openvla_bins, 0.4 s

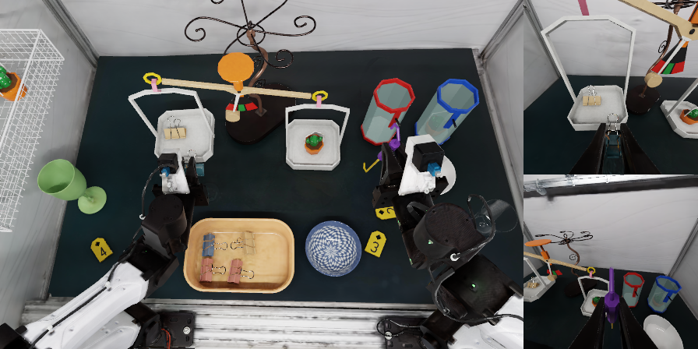R 219 -41 607, -12 -87 47, 99 -14 -1, 14. L -161 -24 780, 3 -82 58, 100 -2 -8, 17. Camera 876, -7 -39 -92

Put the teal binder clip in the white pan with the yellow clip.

128 128 128 128 128 128 0 128 128 128 129 128 128 29
